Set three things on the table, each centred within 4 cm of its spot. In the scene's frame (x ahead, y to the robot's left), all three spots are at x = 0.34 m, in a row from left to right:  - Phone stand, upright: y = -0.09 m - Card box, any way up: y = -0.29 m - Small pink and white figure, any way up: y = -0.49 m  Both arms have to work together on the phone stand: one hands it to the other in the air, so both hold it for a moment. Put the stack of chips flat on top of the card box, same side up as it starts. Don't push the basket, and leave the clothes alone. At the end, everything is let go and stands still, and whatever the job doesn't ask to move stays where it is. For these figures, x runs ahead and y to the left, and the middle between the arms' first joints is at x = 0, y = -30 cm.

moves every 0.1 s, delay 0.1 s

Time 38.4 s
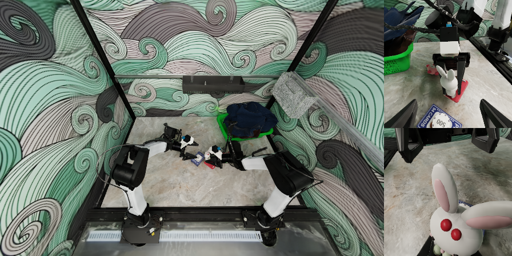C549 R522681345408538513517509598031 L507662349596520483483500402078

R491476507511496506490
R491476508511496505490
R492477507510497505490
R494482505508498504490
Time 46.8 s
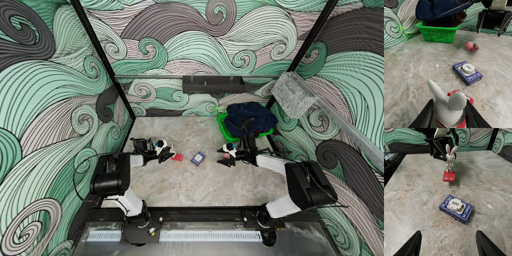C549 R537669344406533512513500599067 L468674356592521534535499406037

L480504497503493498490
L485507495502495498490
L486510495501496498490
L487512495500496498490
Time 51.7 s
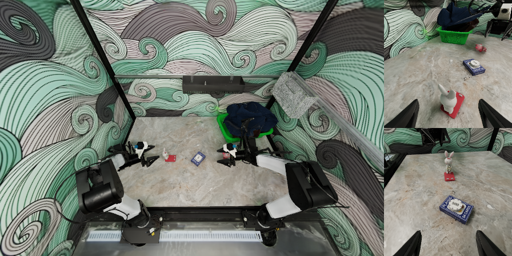C549 R538669344406533512513500599067 L447664351586519547548500412074

hold
hold
hold
hold
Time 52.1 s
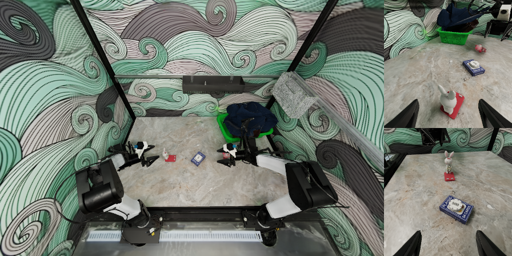C549 R538669344406533512513500599067 L447664351586519547547500412074

hold
hold
hold
hold
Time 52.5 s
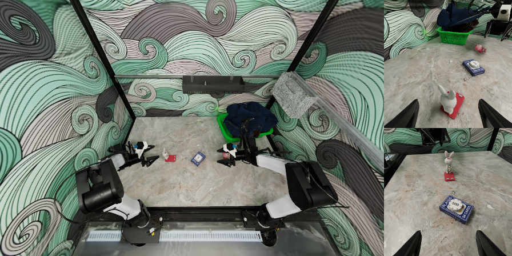C549 R538669344406533512513500599067 L447664351586519547547500412074

hold
hold
hold
hold
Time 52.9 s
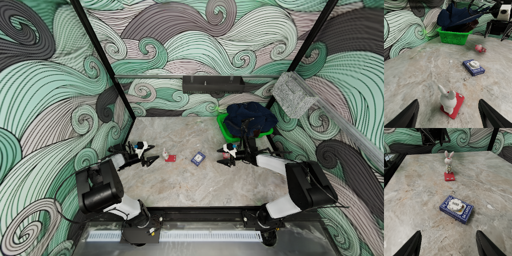C549 R538669344406533512513500599067 L447664351586519547547500412074

done
